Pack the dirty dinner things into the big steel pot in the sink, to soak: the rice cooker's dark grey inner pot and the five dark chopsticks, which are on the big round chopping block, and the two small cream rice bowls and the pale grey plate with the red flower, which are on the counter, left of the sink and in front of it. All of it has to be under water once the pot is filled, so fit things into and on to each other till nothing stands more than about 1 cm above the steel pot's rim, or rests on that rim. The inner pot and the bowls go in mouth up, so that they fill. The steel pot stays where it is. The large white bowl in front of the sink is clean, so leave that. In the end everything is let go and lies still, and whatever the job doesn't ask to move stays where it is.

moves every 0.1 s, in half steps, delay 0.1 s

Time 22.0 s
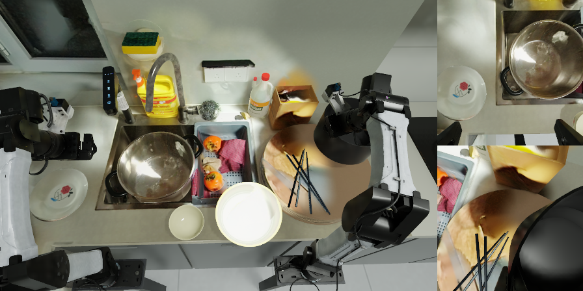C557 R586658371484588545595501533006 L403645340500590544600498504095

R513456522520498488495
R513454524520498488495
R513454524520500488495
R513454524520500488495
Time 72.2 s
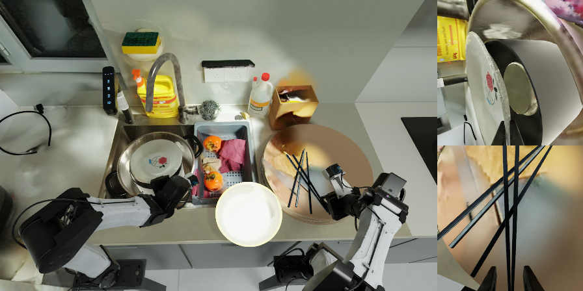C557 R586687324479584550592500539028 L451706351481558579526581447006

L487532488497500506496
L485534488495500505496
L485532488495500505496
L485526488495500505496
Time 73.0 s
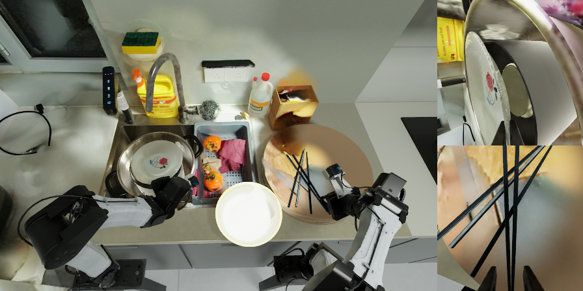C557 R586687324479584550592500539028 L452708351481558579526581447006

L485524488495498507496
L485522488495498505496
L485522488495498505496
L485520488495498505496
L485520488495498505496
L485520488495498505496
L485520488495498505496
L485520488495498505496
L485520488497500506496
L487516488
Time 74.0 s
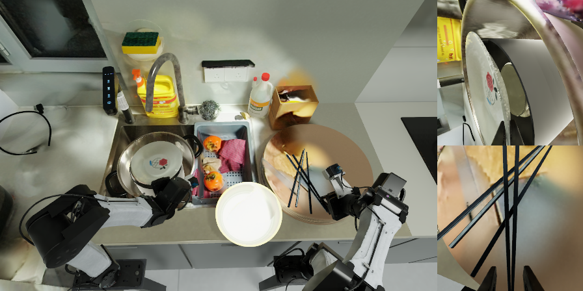C557 R586687324479584550592500539028 L451710350480559579525581446006

L491508493
L495506495
L494506497
L494506497
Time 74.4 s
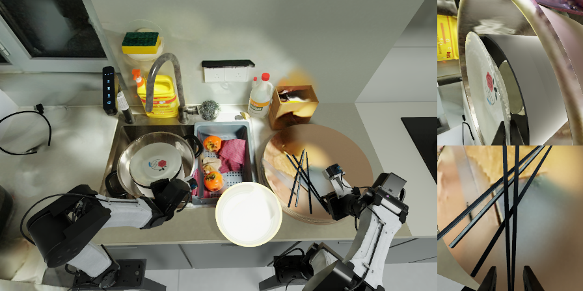C557 R586687324479584550592500539028 L450710350480558579524581446006

L494506497
L494506497
L495506495
L495506495
L494506497
L494504497
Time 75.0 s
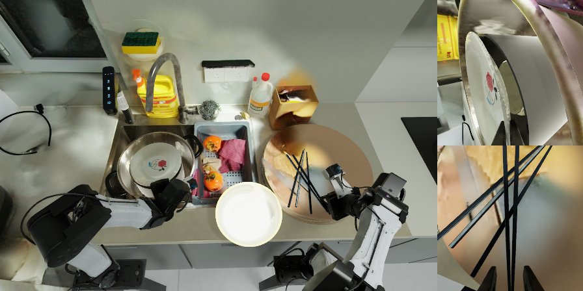C557 R586687324479584550592500539028 L450710350480558579525581447006

L494504497
L497506496488498496514
L497508494477500491500
L501508490460500481511
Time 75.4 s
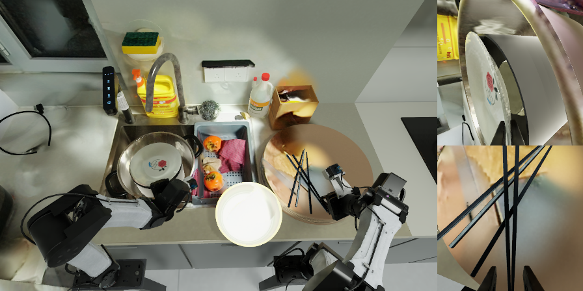C557 R586687324479584550592500539028 L450711349480559578525580446013

L506506487446500469500
L511502477433502459509
L517502466423504454509
L518506452421506455512
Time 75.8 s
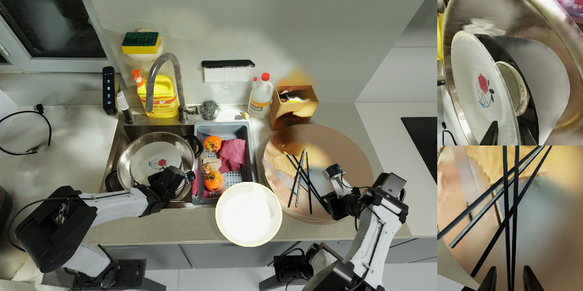C557 R586687324479584550592500539028 L450709352487575565535565433024

L522508442421506457508
L523492434434506465506
L523476432449506473500
L513448431462504479500
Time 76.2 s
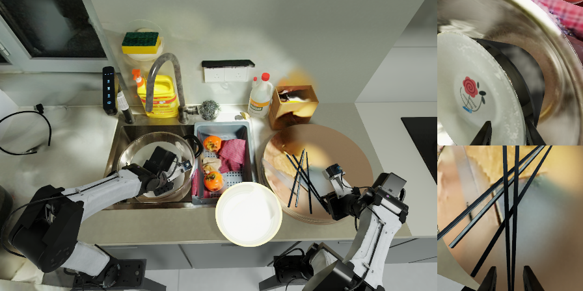C557 R586687324479584550592500539028 L451707351501590544544539419035

L503420432472502480500
L460408424480494469500
L422410419483488457500
L385428410485486446500
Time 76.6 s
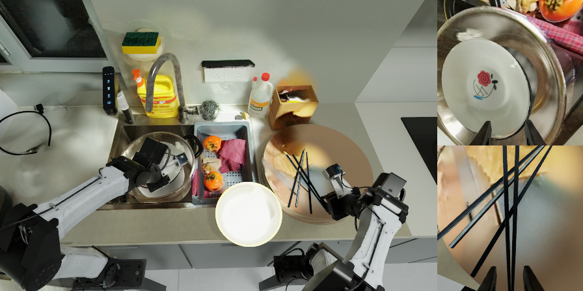C557 R586687324479584550592500539028 L449692349510589544550534420035

L381448404486490440500
L396464402486498434500
L415464406489506428500
L445462414495514427500
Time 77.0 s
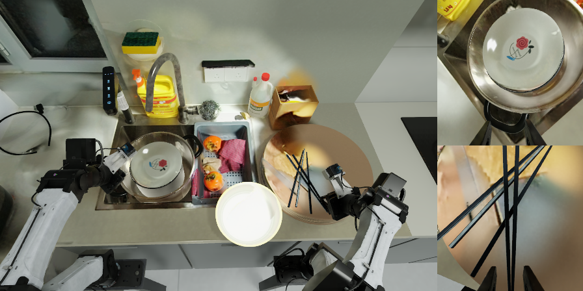C557 R586687324479584550592500539028 L418679342518583553573526436035

L467448427504518426500
L503444448511522433500
L523448461512522439500
L550460470510522451500
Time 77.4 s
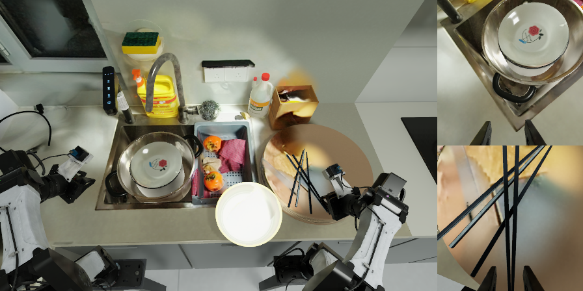C557 R586687324479584550592500539028 L400675334531577555580509441035

L557464479509518459500
L558468485507514465500
L552470489504508468500
L546472490504506468500
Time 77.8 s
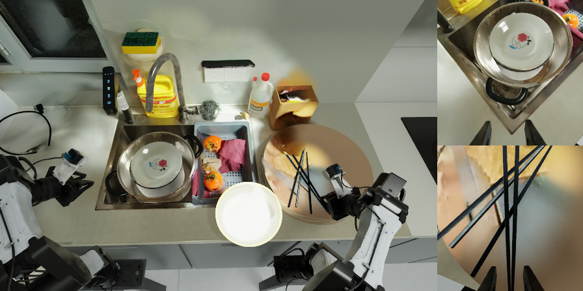C557 R586687324479584550592500539028 L401673332540574554576506436035

L544474490504504470500
L543474492504504470500
L543476492502504470500
L541476491502504470500
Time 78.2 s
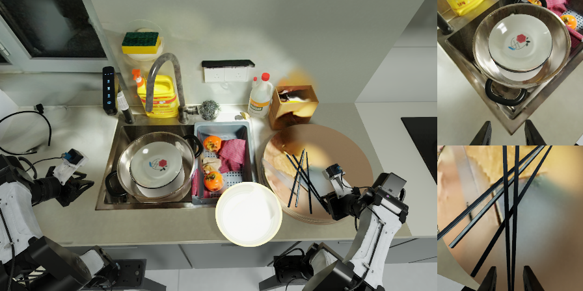C557 R586687324479584550592500539028 L402673332541573554576506435035

L541476491502504470500
L541476491502504470500
L541474491502502470500
L541474491502502470500
L539476493504502472500
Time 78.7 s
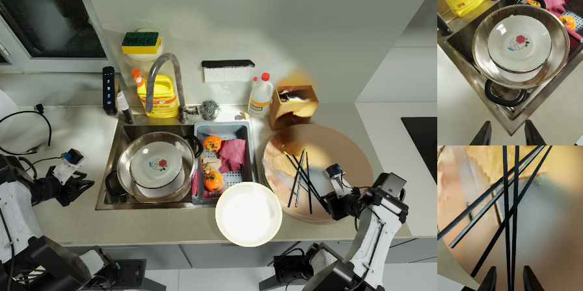C557 R586687324479584550592500539028 L402673332542573554576505435035

L537480493501502474500
L535480493501502474500
L536480491501502474500
L535480493501502474500
L535480493501502474500
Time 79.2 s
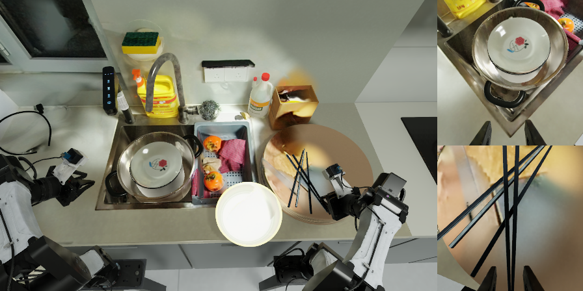C557 R586687324479584550592500539028 L402672332542572554576505435035

L533480492501502476500
L533482492501502476500
L533482492501502476500
L533482492501502476500
L533482492501502476500
L533482492501502476500
L531482494503502478500
L525484495502500482500
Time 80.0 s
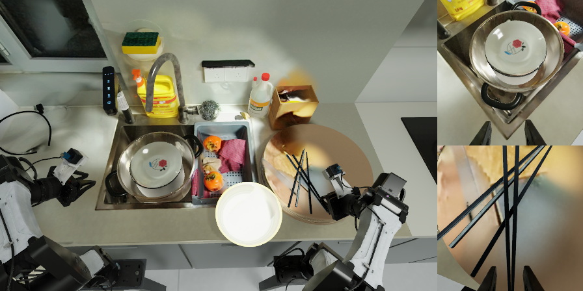C557 R586687324479584550592500539028 L404671332545571554575502434035

L518488498502500486500
L512492498501500490500
L510492497501500492500
L510494499501500492500
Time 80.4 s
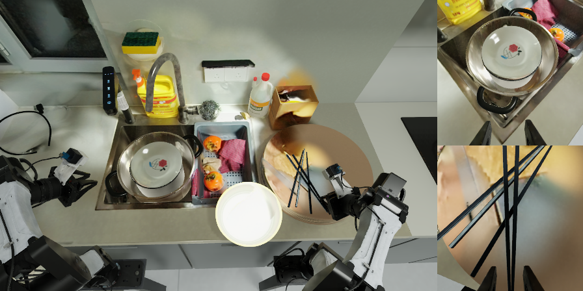C557 R586687324479584550592500539028 L405671331548569554575499434035

L510494499501500492500
R502516500 L510494499501500492500
R504532499 L508494499501500492500
R503548496 L508494499501500492500
R506552499 L508494499501500494500
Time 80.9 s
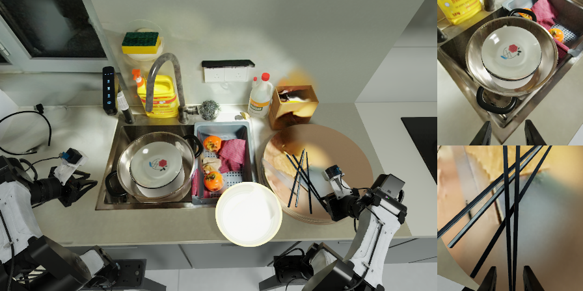C557 R586690323478584550592501538028 L405671331548569554575499434035

R508542503 L510494499501500494500
R507532507504500497500 L510492499501500494500
R507522509506498497500 L510492499501500494500
R505520509504498497500 L510494499501500494500
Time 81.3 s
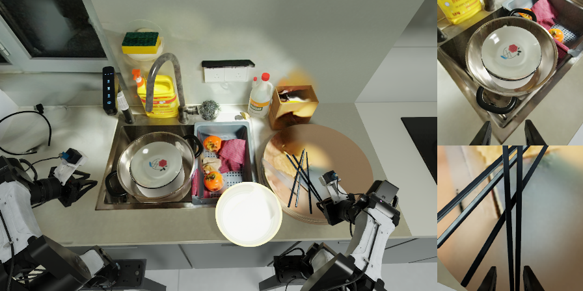C557 R586697322478584549593502538028 L405671331548569554575499434035

R503512506 L510494499501500494500
R501508506 L510494499501500494500
R501506504502500500472 L510494499501500494500
R500506502502500500472 L510494499501500494500
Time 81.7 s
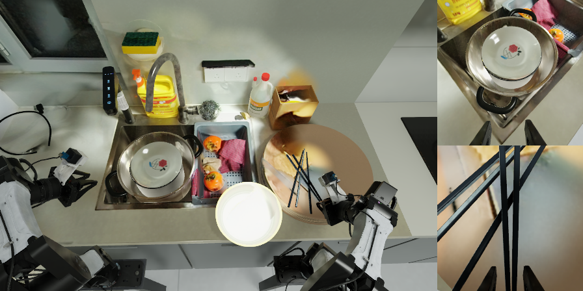C557 R587698323479584550593500538020 L405671331548568554575499434035

R498506502502500500489 L508494499501500494500
R498506502502498500494 L506496499
R498506500500498500494 L504496499
R498506500500498502493 L504498499
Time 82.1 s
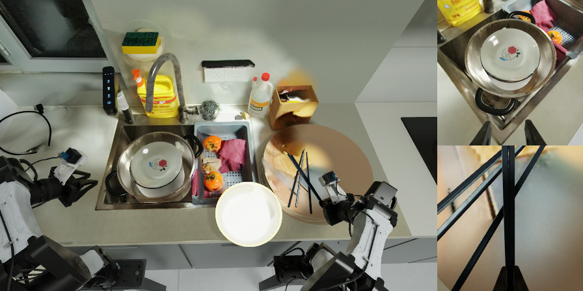C557 R587698323479584551593500538007 L406670331550567555575498434035

R498486500
R498468500
R498444502
R499426504
R498432502
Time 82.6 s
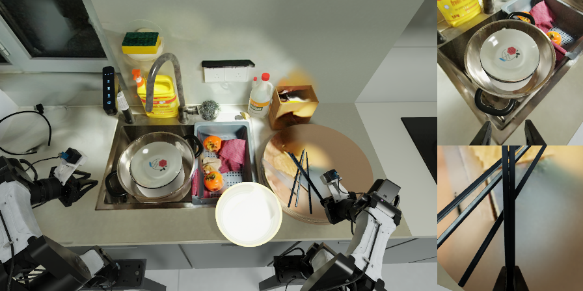C557 R587693323479584550592500538008 L406670331550567555575498434035

R494444497
R491468493
R491482495
R494490497
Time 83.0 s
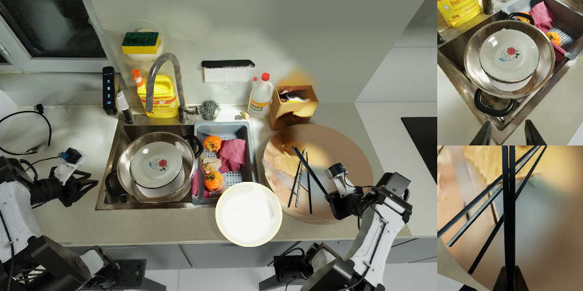C557 R587686324479584551592500538008 L406670331550567555575497434035

R498490500
R500490502
R499490504
R501488504
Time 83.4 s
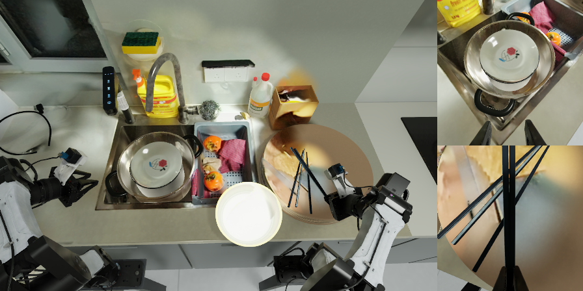C557 R587686323478584549592502538008 L406670331550567555575497434035

R501490504
R501490504
R501488504
R501488504
R501488504
R501488504
R501488506
R501490504
R501492504
R499494504
R499496504
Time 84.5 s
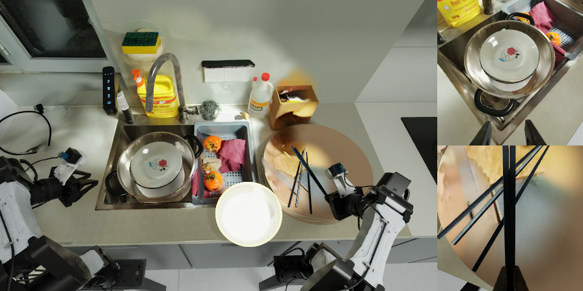C557 R587685323479584550592501538008 L406670331550567555575497434035

R499494504
R499494504
R499496504
R500496502
R500496502
R499496504
R499496504
R475494509504496499493
R450494514504494501493
R409496520504490501493
R384506523502492502493
R367512527499496504493
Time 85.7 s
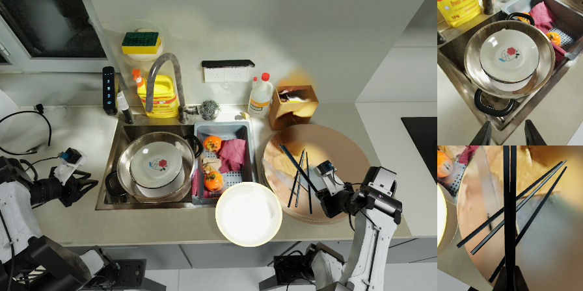C557 R575683325474582550588499548008 L406670331550567555575497434035

R370510535499504504493
R373506548501510504493
R373504558506514503493
R372506566508516503493
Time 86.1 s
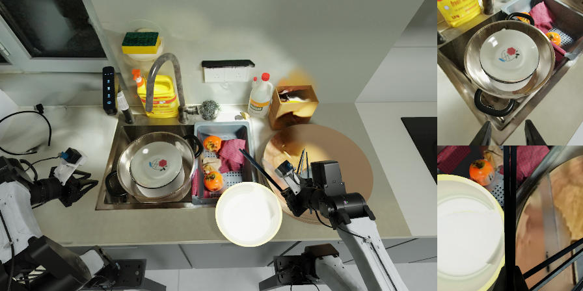C557 R549684326464583543577500563008 L406670331550567555575497434035

R365500573512514504493
R358490580517512506493
R348480583523508511493
R338480582524502513493
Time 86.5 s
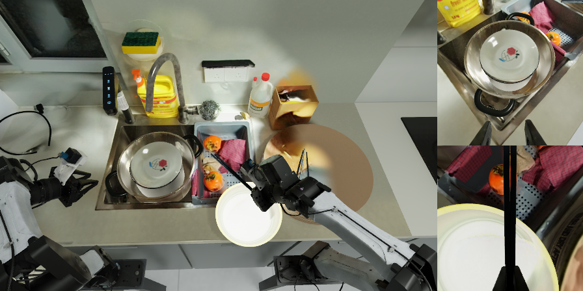C557 R527690330465587536574501568008 L406670331550567555575497434035

R335490575521500513493
R333496571519496513493
R332502567517494512493
R330504563517492512493
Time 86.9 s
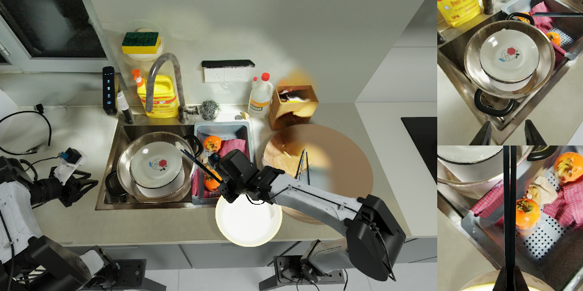C557 R502693337461585535568501573008 L406670331550567555575497434035

R329506558515490510493
R330510554513490510493
R332514553511488508493
R347530546509488505493
